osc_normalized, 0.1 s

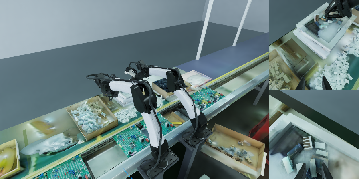R 642 -73 120, 64 37 -67, 56 -83 7, 25. L 498 155 187, 54 -52 -67, -70 -72 0, 27. Camera -310 550 824, 67 -48 -56, -58 -82 0

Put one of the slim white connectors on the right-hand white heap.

[-0.001, -0.001, -0.011, -0.004, 0.011, 0.001, 0.49, 0.000, 0.000, 0.000, 0.000, 0.000, 0.000, 0.41]
